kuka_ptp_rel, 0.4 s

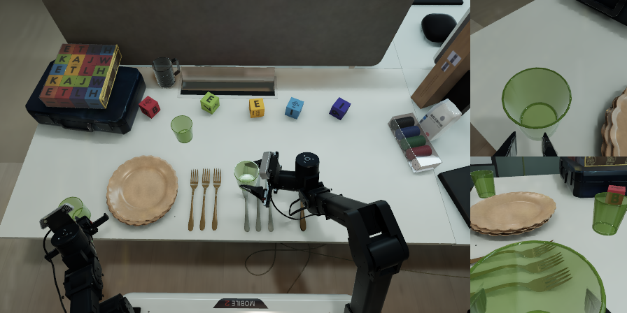R joints 18 113 57 37 -57 -18, 391 -10 108, 19 96 -18, 98 -20 -1, 67. L joints 26 42 18 -5 -11 -7, 234 460 114, 66 57 -50, 65 -76 0, 17. Camera -2 4 958, 47 2 -88, 3 -100 -1

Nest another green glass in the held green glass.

R: PTP_REL {A1 0.10, A2 0.28, A3 -0.02, A4 0.87, A5 0.01, A6 0.56}
R: GRIP(26.4)
L: GRIP(17.1)
